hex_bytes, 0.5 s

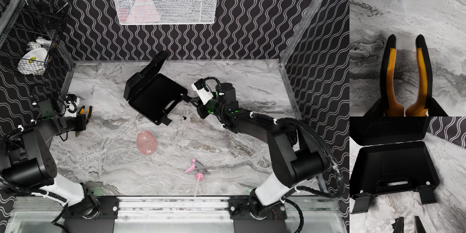R 65 728 503, -63 48 61, 71 3 71, 12. L -430 804 458, 5 81 59, 100 -3 -5, 49. Camera 852, -2 86 51, 100 2 0

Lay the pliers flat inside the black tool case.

7FC7F776E7DF7EB7E4E2D8C97E575B82684781B9D4
